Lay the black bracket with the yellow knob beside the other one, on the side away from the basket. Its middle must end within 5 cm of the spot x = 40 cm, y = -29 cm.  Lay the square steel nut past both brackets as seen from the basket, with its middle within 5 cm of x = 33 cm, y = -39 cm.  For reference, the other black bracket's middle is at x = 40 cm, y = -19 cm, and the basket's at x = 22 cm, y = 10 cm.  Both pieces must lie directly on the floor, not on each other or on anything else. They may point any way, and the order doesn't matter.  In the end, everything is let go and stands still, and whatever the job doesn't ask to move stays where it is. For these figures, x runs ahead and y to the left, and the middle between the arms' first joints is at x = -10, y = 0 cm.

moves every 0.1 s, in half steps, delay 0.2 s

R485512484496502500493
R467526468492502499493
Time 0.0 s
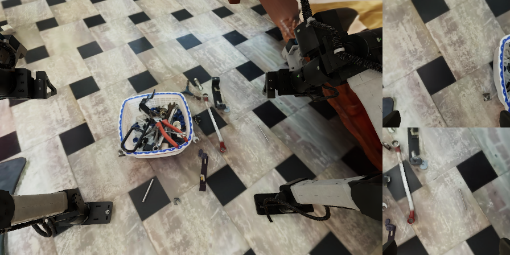C560 R568605340497590544600500506094 L396602333496587548600500508094

R452538452487504499489
R452540441488510498492
R461536440491516496500
R468536439491520496493
R473534436491522496493
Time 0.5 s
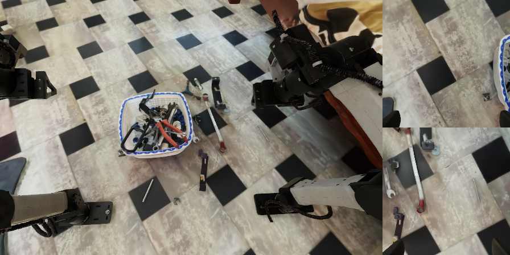C560 R557612334494593536599502511081 L396602333496587548600500508094

R475534437491522495500
R492520454496520494500
R493522457494520493493
R487528455494518493493
R473538443490516492500
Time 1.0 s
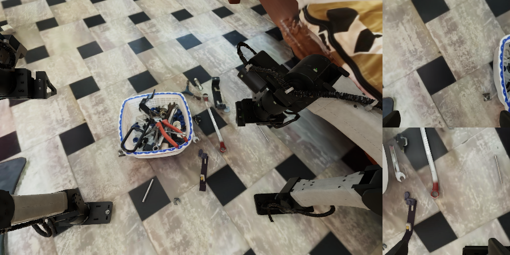C560 R546619323495596529600504506072 L396602333496587548600500508094

R485530460493514491500
R482530463492516493492
R477538459490516492492
R463546445488514493500
R476536461489514494500
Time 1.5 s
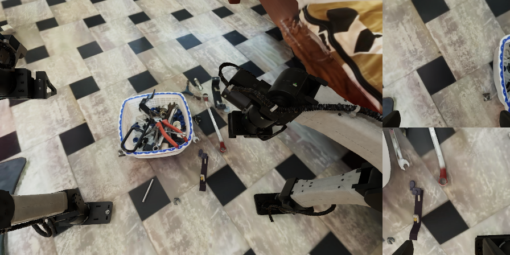C560 R539625314496597524600504502062 L396602333496587548600500508094

R472536460489514496493
R465538457488514498493
R453546444486512497500
R467538458488512498500
R469538458488514498492
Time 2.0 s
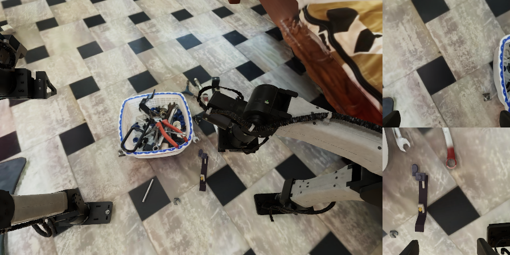C560 R532632306499599517600501498054 L396602333496587548600500508094

R466542455487514499492
R457554445486512497500
R469544458488510498500
R472546462488510498500
R475544465488512498500
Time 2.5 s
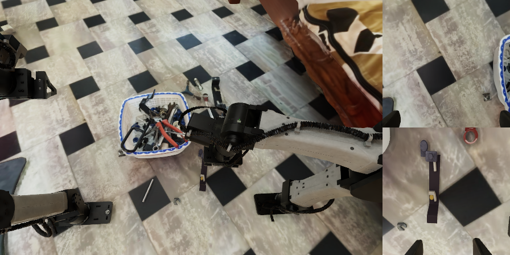C560 R523640297499600510600502495046 L396602333496587548600500508094

R474550460488510498500
R477548464489508496500
R486534474491508496500
R491530479493506497500
R498530482495506496500
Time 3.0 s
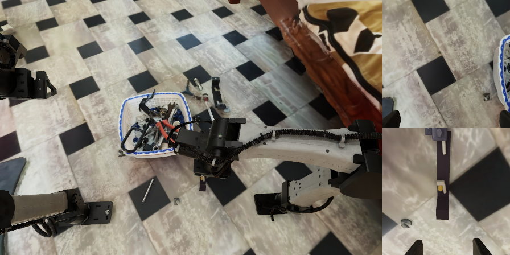C560 R517648291498600504600502491046 L396602333496587548600500508094

R502532484496504494500
R503530486496504494500
R503528486496504494500
R505526487497504492500
R505526487497502492500
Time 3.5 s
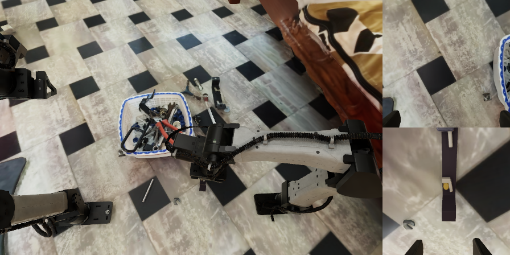C560 R515652290496600502599504489046 L396602333496587548600500508094

R507524488497502492500
R509518488497502492500
R511512489497502492500
R511510489497502492500
R512510490497502490500
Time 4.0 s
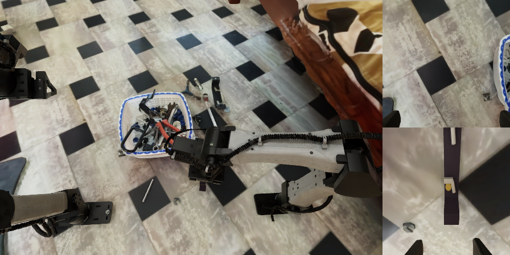C560 R513655289496600501599504488046 L396602333496587548600500508094

R512510490497502490500
R514508492499502491500
R513504494498502493500
R512502496
R514502497
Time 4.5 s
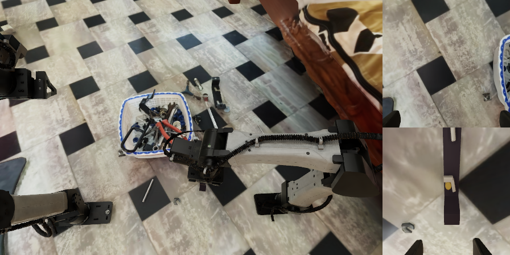C560 R513656288497600500599503488046 L396602333496587548600500508094

R511502498
R509500499
R504500500
hold
hold
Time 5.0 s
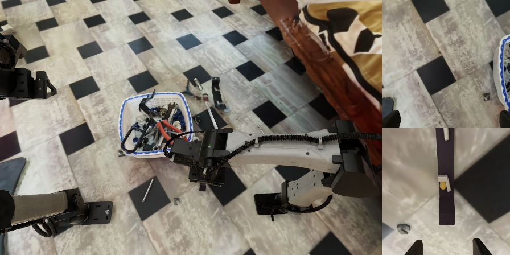C560 R515656288499600499599501487046 L396602333496587548600500508094

hold
R496528499
R495552496
R493552497
R480550501502502507500
R471542504503502514500
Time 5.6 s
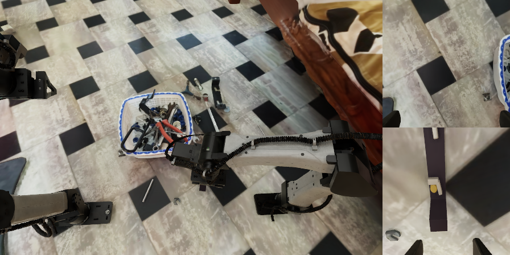C560 R517659287503600499599497487046 L396602333496587548600500508094

R471542504503502514500
R473538505504502512500
R470530506503502514500
R473526505504502512500
R481530506503500510500
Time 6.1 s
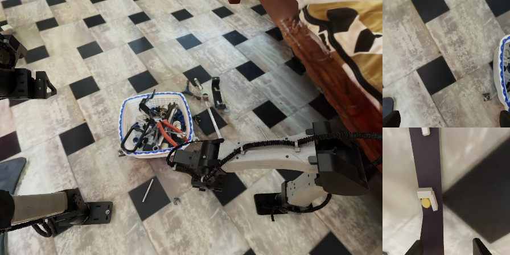C560 R518669287504600498599496486046 L396602333496587548600500508094

R488534504
R490530505
R478520507503500508500
R476516506503500510500
R478512507503500510500
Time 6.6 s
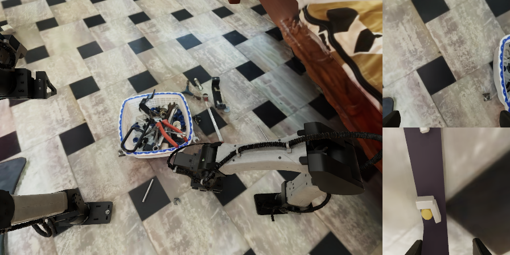C560 R517674286503600498599496486046 L396602333496587548600500508094

R481506506503500510500
R481502506503500508500
R483500506503500508500
R483500506503500508500
R485500505503500508500
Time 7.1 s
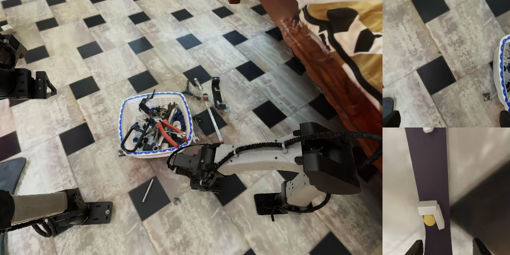C560 R517675287503600498599497486046 L396602333496587548600500508094

R490500505
R495500502
hold
hold
hold
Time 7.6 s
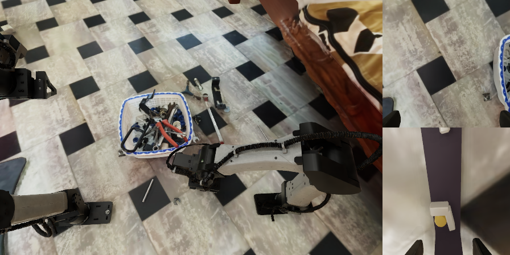C560 R515676287499600499599501486046 L396602333496587548600500508094

hold
R501498503501500498460
R501498503501500498460
R501498503501500498476
R501498503500500500478
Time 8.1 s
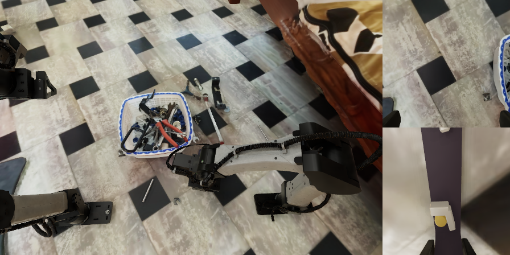C560 R515676287499600499599501486025 L396602333496587548600500508094

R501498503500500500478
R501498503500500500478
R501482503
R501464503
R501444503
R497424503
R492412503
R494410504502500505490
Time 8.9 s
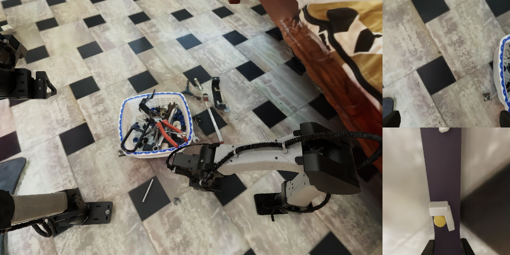C560 R516674287502600498599498486023 L396602333496587548600500508094

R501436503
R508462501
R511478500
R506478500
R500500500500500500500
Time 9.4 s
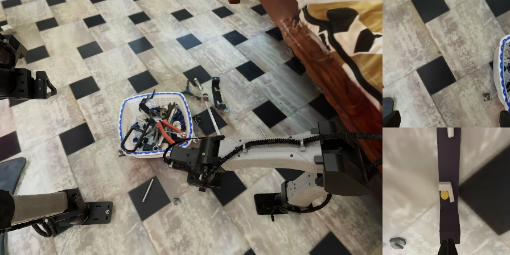C560 R514664287500600499599500486000 L396602333496587548600500508094

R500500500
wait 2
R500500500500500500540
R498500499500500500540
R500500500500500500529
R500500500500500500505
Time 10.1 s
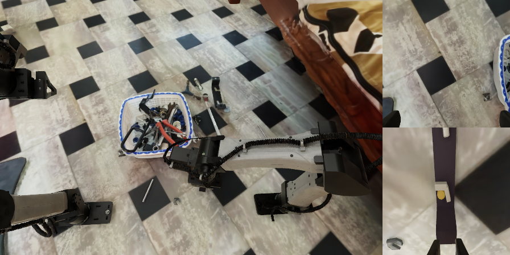C560 R515664287501600499599499486027 L396602333496587548600500508094

hold
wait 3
R497518501501502503500
R497532501501504503500
R497534501
R495536502
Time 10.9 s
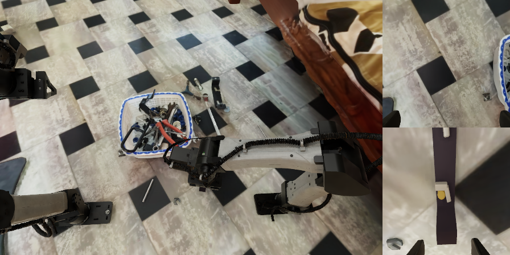C560 R515665287501600499599499486043 L396602333496587548600500508094

R492536503
R495538502501502503500
R497540501
R497536501
R495534502
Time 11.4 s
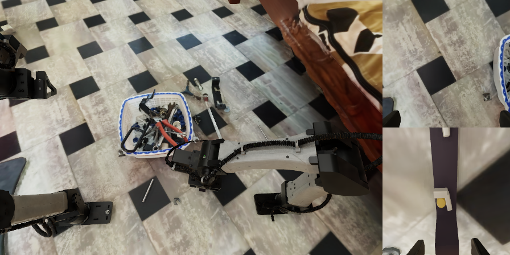C560 R515669287499600499599501485043 L396602333496587548600500508094

R496534500
R497536501
R500530500
R500524500
R500520500
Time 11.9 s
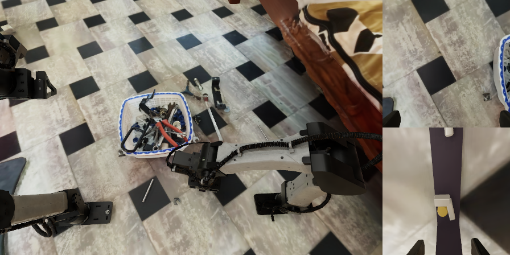C560 R514672287498600499599501485043 L396602333496587548600500508094

R502518501
R502518501
R503516499
R502510501
hold
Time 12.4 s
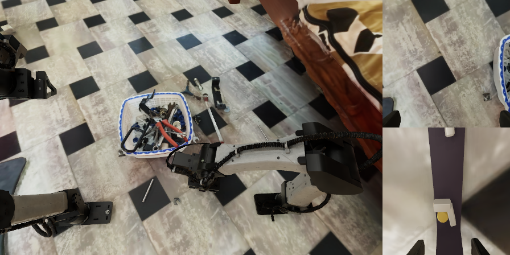C560 R514674287499600499599501484043 L396602334496587548600500508094

hold
hold
hold
hold
R500500500500502500460
R500500500500502500460
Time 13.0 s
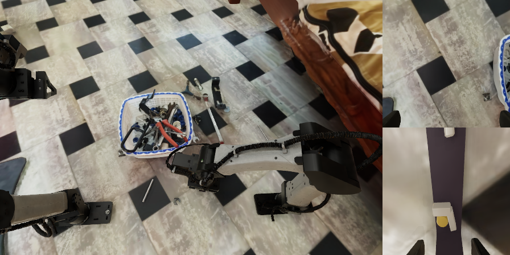C560 R514675287499600500599501484043 L396602334496587548600500508094

R500500500500500500478
R503500499500500500478
R502500501500500500478
R503484499
R503466499
R501446498
R501424498
R496410500
R491404501502500507490
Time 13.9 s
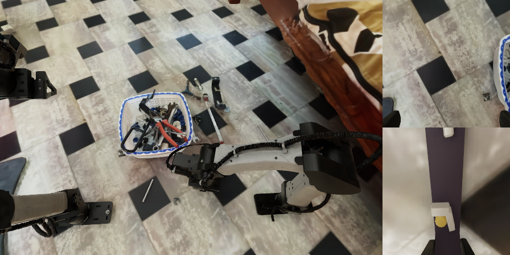C560 R515674287501600499599498484023 L396602334496587548600500508094

R496420500502500507490
R500440500
R501454498
R498458499
R494458500502500507490
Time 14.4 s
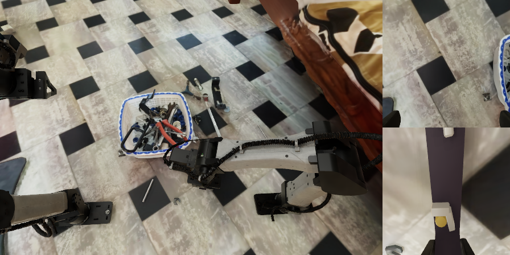C560 R515667287502600499599498484023 L396602334496587548600500508094

R493458502502500507490
R491464501501500509490
R496476500
R500490500
hold
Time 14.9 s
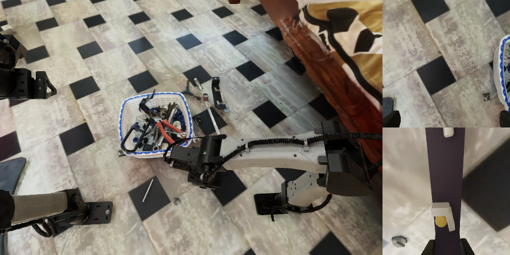C560 R514662287500600500599500483023 L396602334496587548600500508094

hold
R496502500
R496502500
R496502500
R496502500
R496502500
R497502501
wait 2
R509492522500498500490
R522482545500496500490
R534478564500494500490
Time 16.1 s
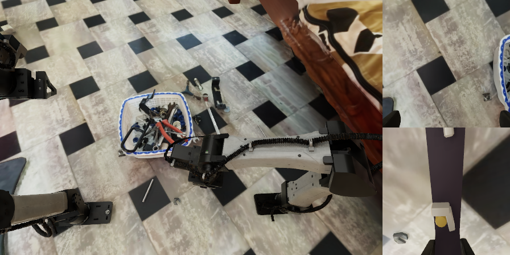C560 R514661287499600500599501483023 L396602334496587548600500508094

R546476577500492500490
R552474577500488500490
R540480547498486499490
R538486546499484497490
R540488553499484497490
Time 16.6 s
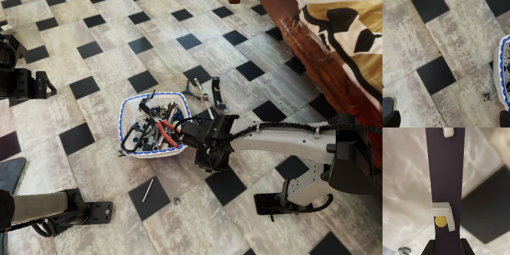C560 R520659301498600500598501482023 L396602334496587548600500508094

R545488568500484500490
R537490555500488500490
R536494552500486500490
R536494557500484500490
R541494571500484500490
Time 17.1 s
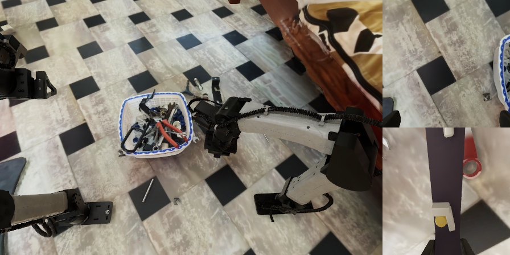C560 R527658313499600499599501485023 L396602334496587548600500508094

R534498556498488499490
R533504553497486497490
R537510555495486496490
R543512568495486496490
R535512554497488497490
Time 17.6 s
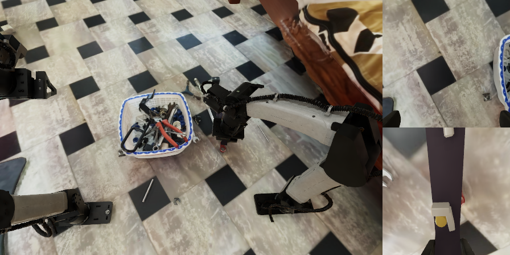C560 R533656325497600501599503489023 L396602334496587548600500508094

R531510553497486497490
R534510558497484497490
R538510574496484499490
R534512558496490499490
R533514553494488498490
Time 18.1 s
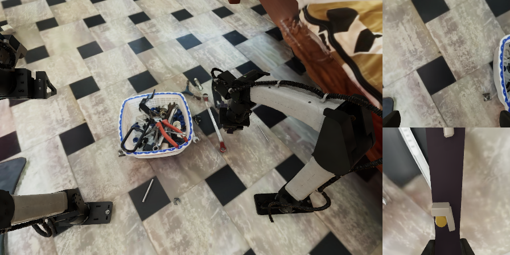C560 R539656335497600500600503493023 L396602334496587548600500508094

R534514556494486498490
R540512571496486499490
R534512556496490499490
R535512554496488499490
R534514556494486498490
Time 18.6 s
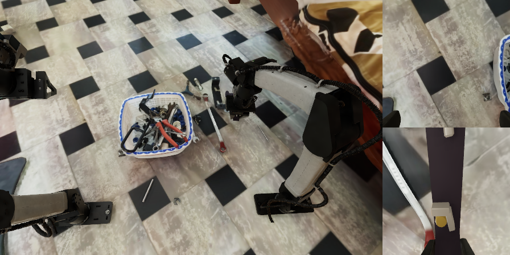C560 R547656351497600501600503495023 L396602334496587548600500508094

R540514571494486498490
R535516554494490498490
R537518550494490498490
R538516551494488498490
R543516568494488498490
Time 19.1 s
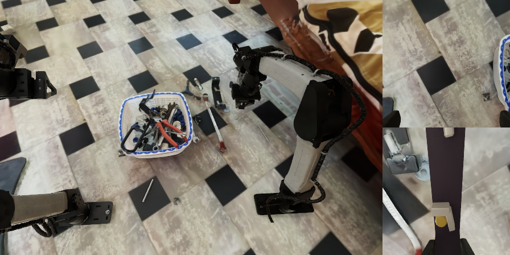C560 R554655364497600501600503499023 L396602334496587548600500508094

R538518553494492498490
R538536546494492500490
R534550541492490499490
R532560551492488499490
R527552542494490500490
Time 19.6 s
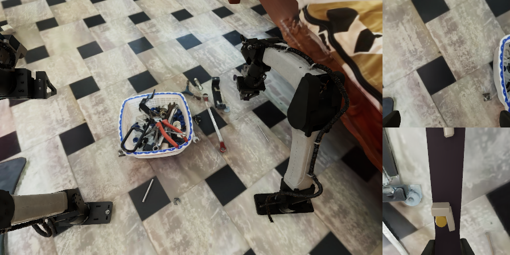C560 R560656375497600501600503502023 L396602334496587548600500508094

R521554525496492500490
R511552511496494500490
R507554509
R507562509
R508566507
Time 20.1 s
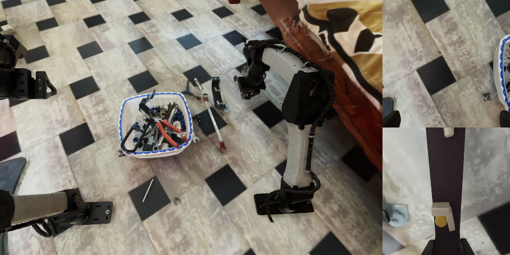C560 R564662381498600499600502505023 L396602334496587548600500508094

R508562507
R508556507
R509554505
R507556503
R507558503
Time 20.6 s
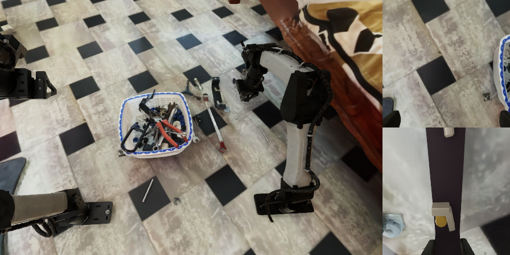C560 R564667381498600498600502506023 L396602334496587548600500508094

R507552503
R507546505
R507542503
R508538501
R508538501
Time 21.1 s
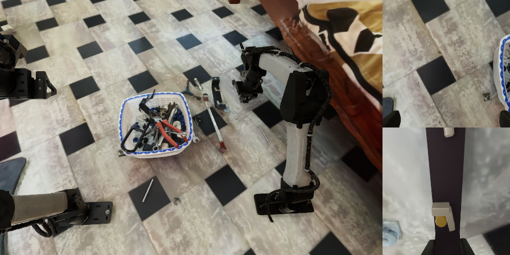C560 R564670382498600498600502506023 L396602334496587548600500508094

R509538499
R507534498
R503522499
R497506501
hold
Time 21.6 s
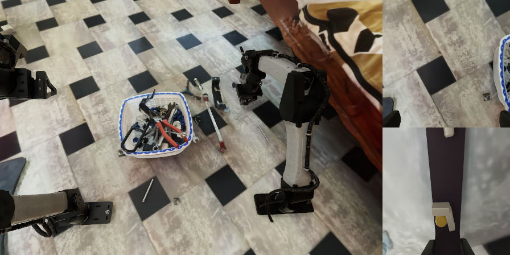C560 R565674382498600497600502506023 L396602334496587548600500508094

hold
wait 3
R499500497500500500524
R499500497500500500524
R499500497500500500521
R500498496
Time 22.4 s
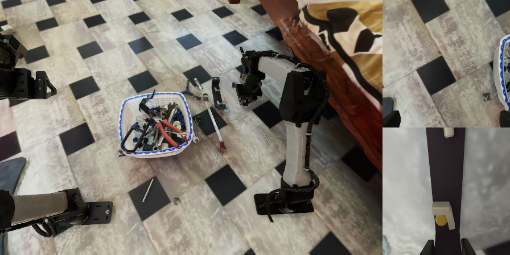C560 R565675382498600498600502507035 L396602334496587548600500508094

R500498496
R499496497
R501496498
R501474498 L509516493494486500495
R501452498 L518532487486472497495
R498424495 L524544481480462497492
R496398494 L519546477480456497494
R497396490 L510540474481456499500
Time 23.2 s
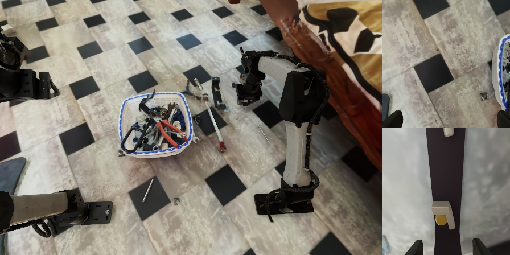C560 R565674382498600498600502507046 L398604333495589545599499513088

R495394468 L507542471479456499494
R489390451 L509542471477456498495
R484392445 L509544471477458498500
R477396436 L509548469476458495495
R473408425 L511552466476456495495
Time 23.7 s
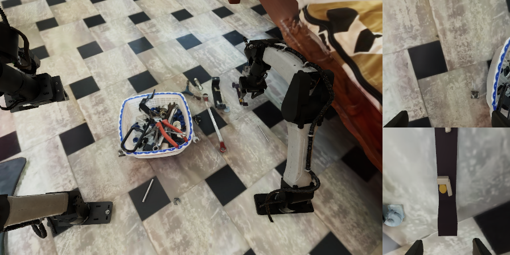C560 R565660380498600498600502507046 L403610332490593536594497534079

R475428424 L510546467478460496500
R478436428 L515550467476456495494
R481440433 L517552466474452495494
R487454450 L521560461471448491492
R492466465 L522562459470446489495
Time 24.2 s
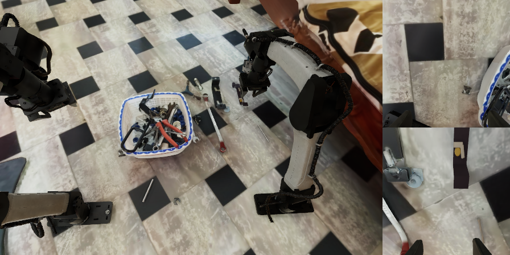C560 R560647370498600499600502509046 L407617329489596525584496554070

R498476476 L524562458473444488492
R499482480 L529560457474444484494
R499482480 L535560460475446480492
R498480482 L535558464478446479495
R497480484 L539560470481446478492
